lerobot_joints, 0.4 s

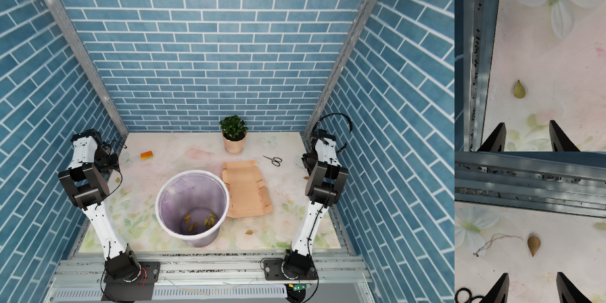R joints -20 130 115 -70 6 62, 424 -484 69, 3 -12 -99, -99 -13 -2, 49. L joints 26 133 123 -78 2 7, 418 498 77, 4 -1 -100, 31 -95 2, 43. Camera -125 -45 883, 64 -2 -77, -1 -100 2
{"right_j1.pos": -20.4, "right_j2.pos": 129.7, "right_j3.pos": 114.6, "right_j4.pos": -70.2, "right_j5.pos": 5.6, "right_j6.pos": 61.8, "right_grip.pos": 53, "left_j1.pos": 25.8, "left_j2.pos": 132.9, "left_j3.pos": 122.8, "left_j4.pos": -77.7, "left_j5.pos": 2.0, "left_j6.pos": 7.1, "left_grip.pos": 47}

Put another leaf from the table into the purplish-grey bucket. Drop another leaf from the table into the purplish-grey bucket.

{"right_j1.pos": -20.5, "right_j2.pos": 131.4, "right_j3.pos": 112.3, "right_j4.pos": -67.3, "right_j5.pos": 7.1, "right_j6.pos": 62.8, "right_grip.pos": 54, "left_j1.pos": 26.2, "left_j2.pos": 135.2, "left_j3.pos": 120.0, "left_j4.pos": -74.5, "left_j5.pos": 0.5, "left_j6.pos": 6.0, "left_grip.pos": 48}
